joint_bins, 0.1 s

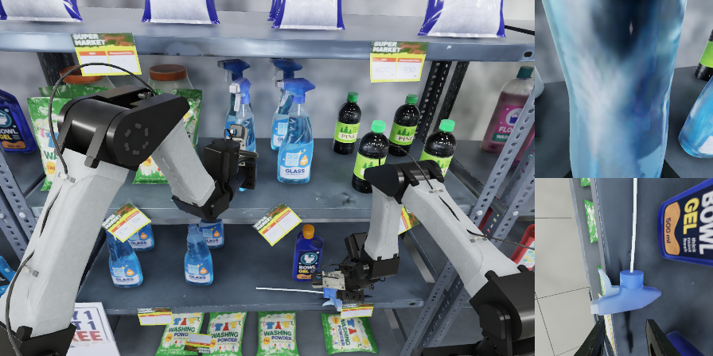R joints 7 172 70 37 -7 -76, 389 -241 79, 41 17 -90, 91 -13 39, 37. L joints -33 131 64 57 -16 -3, 507 35 460, 94 -28 -18, -29 -96 0, 42. Camera -200 58 873, 83 -10 -55, -10 -99 3

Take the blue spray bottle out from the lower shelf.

128 128 128 128 128 128 101 128 127 127 128 128 128 6
